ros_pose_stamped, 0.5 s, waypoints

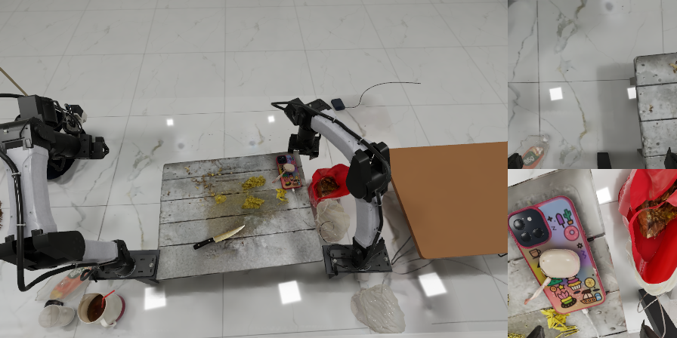R 359 -223 123, 2 -4 -100, -18 -98 3, 61. L 278 446 303, 46 0 -89, 0 -100 0, 92. Camera -182 -33 956, 51 -1 -86, -3 -100 0
right_pose: {position: {x: 0.3585, y: -0.2233, z: 0.1233}, orientation: {x: 0.996, y: -0.089, z: 0.014, w: 0.018}}
right_gripper: {position: 0.0610}
left_pose: {position: {x: 0.2782, y: 0.4461, z: 0.3029}, orientation: {x: -0.972, y: 0.001, z: -0.236, w: 0.001}}
left_gripper: {position: 0.0918}

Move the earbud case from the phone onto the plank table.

right_pose: {position: {x: 0.3703, y: -0.1914, z: 0.0728}, orientation: {x: 0.993, y: -0.114, z: -0.007, w: 0.005}}
right_gripper: {position: 0.0597}
